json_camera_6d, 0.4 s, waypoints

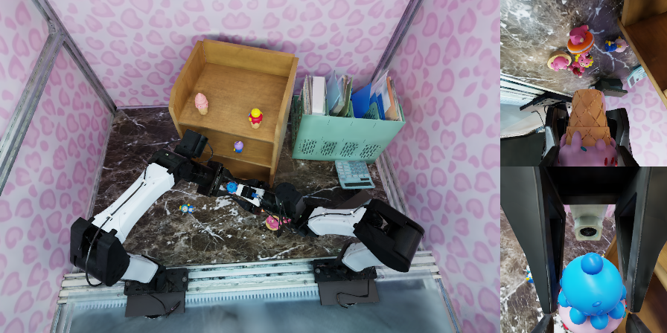R -40 76 869, -89 -28 37, 34 -93 13, 51. L -60 63 841, 70 35 62, 34 -93 14, 39. Camera 972, -1 -47 -88
{"right": {"position": [-0.040, 0.076, 0.869], "rotation": [-0.304, -0.239, -0.922, 0.343, -0.930, 0.128], "gripper": 0.051}, "left": {"position": [-0.060, 0.063, 0.841], "rotation": [-0.627, -0.110, 0.772, 0.340, -0.929, 0.144], "gripper": 0.039}}

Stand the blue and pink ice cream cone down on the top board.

{"right": {"position": [-0.053, 0.071, 0.875], "rotation": [-0.300, -0.234, -0.925, 0.336, -0.933, 0.127], "gripper": 0.052}, "left": {"position": [-0.060, 0.063, 0.842], "rotation": [-0.627, -0.110, 0.772, 0.340, -0.929, 0.144], "gripper": 0.000}}
